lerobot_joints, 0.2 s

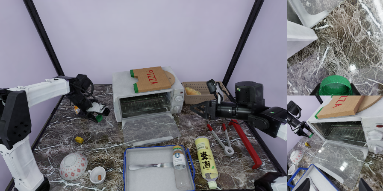R joints 26 58 43 -12 -28 17, 272 -193 234, 53 75 -40, 57 -66 -48, 63. L joints -14 106 82 -58 20 97, 350 254 94, 4 -38 -92, -93 33 -18, 38. Camera -159 22 684, 75 0 -66, -2 -100 -2
{"right_j1.pos": 26.0, "right_j2.pos": 58.4, "right_j3.pos": 43.3, "right_j4.pos": -11.9, "right_j5.pos": -27.5, "right_j6.pos": 17.4, "right_grip.pos": 66, "left_j1.pos": -14.0, "left_j2.pos": 105.6, "left_j3.pos": 82.1, "left_j4.pos": -57.9, "left_j5.pos": 20.5, "left_j6.pos": 96.6, "left_grip.pos": 40}

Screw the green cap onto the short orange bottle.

{"right_j1.pos": 30.0, "right_j2.pos": 66.9, "right_j3.pos": 39.4, "right_j4.pos": 10.9, "right_j5.pos": -37.0, "right_j6.pos": 27.2, "right_grip.pos": 66, "left_j1.pos": -14.0, "left_j2.pos": 93.8, "left_j3.pos": 65.7, "left_j4.pos": -39.4, "left_j5.pos": 42.5, "left_j6.pos": 92.2, "left_grip.pos": 0}
